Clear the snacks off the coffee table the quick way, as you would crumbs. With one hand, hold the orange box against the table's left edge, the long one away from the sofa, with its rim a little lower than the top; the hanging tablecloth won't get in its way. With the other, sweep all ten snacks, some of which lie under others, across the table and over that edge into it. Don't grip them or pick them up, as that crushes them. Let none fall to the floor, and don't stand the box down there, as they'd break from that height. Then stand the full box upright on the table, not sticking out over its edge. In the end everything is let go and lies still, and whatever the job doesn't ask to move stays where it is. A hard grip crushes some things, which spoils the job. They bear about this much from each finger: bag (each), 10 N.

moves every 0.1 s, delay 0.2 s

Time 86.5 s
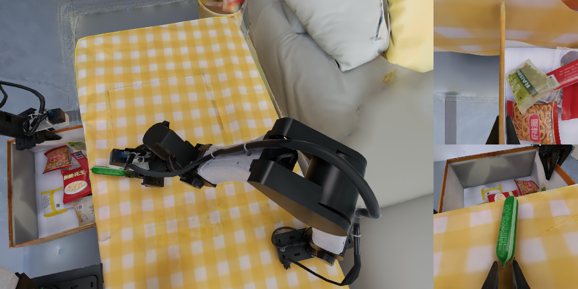C568 R454650284418556494492500600014 L397667314540591514530501405003

R460508500500504497500
R460508499500504498500
R461508499500504498500
R462508499500504498500
R464508499501504498500
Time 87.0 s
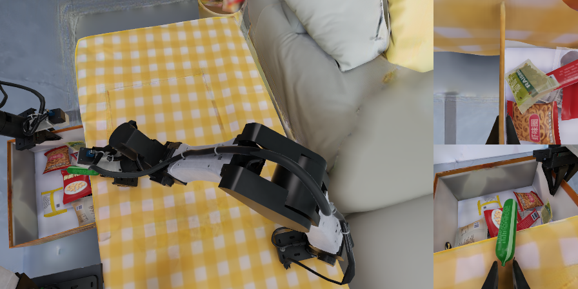C568 R438650284418557494493500600014 L397667314540591514530501405003

R474494499501503498500
R483479499501503498500
R488475500501503499500
R490461500502503502500
R491446500502502504500
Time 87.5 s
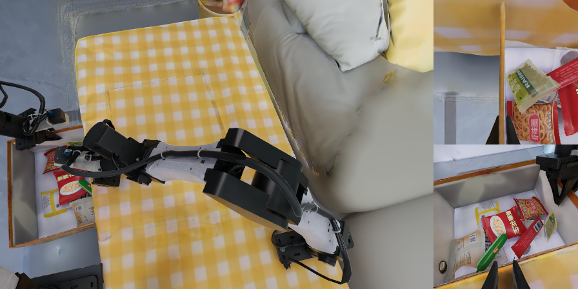C568 R430650284421561494494502600014 L397667314540591514530501405003

R492432501503502506500
R487430503504502509500
R497430506505502511500
R511438508504502509500
R525446509503502506500
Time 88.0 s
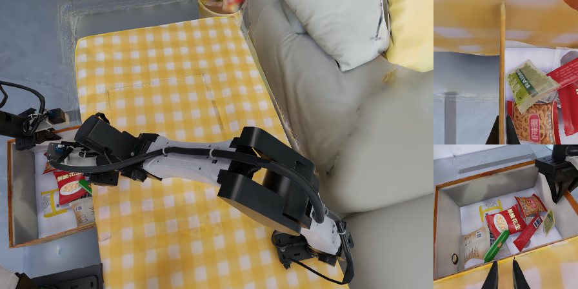C568 R431642283424564493494504600014 L397667314540591514530501405003

R534461511503502505500
R539474513502501504500
R540481511502500504500
R527482507503499504500
R526479506503498505500
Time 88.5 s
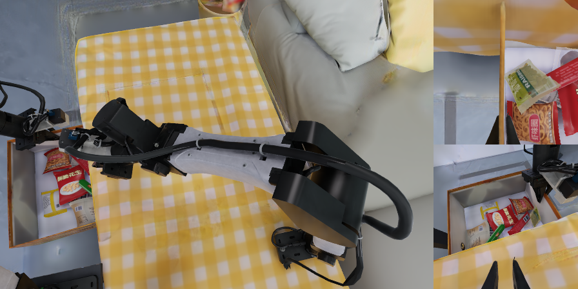C568 R444632286422562496497503600014 L397667314540591514530501405003

R529478506503498506500
R537479508503498506500
R526479507504499506500
R526480506504498505500
R529482505503498505500
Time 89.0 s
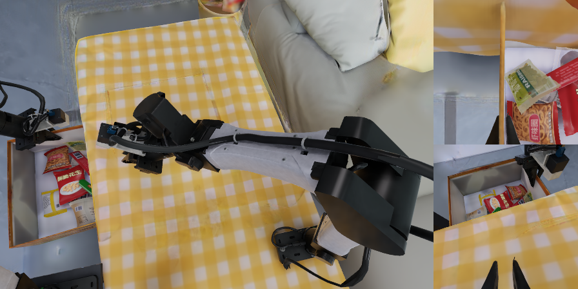C568 R459632290422563497499503600014 L397667314540591514530501405003

R537483509503498505500
R527483507503498505500
R527483505504497505500
R531486504503497504500
R538487507503498504500
